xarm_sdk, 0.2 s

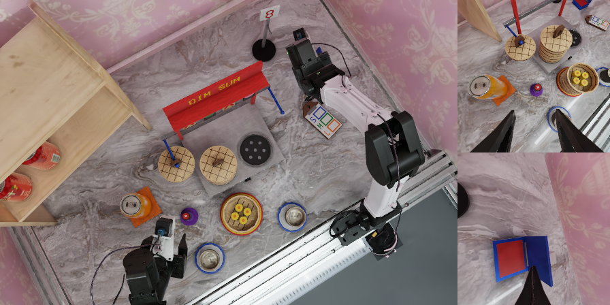R 447 -408 85, 36 -53 -77, -28 -85 46, 0. L 227 173 203, 48 -45 -75, -65 -76 3, 55. Camera 186 39 1144, 15 -9 -98, -51 -86 0
right.set_servo_cartesian([447.5, -407.9, 84.8, 149.3, -26.7, -3.1])
right.set_gripper_position(0)
left.set_servo_cartesian([227.2, 172.8, 202.9, 178.0, -41.1, -39.5])
left.set_gripper_position(499)

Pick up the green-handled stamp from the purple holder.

right.set_servo_cartesian([404.8, -367.6, 121.7, 155.1, -30.6, 2.9])
right.set_gripper_position(119)
left.set_servo_cartesian([232.8, 146.4, 157.1, 180.3, -25.1, -34.7])
left.set_gripper_position(418)
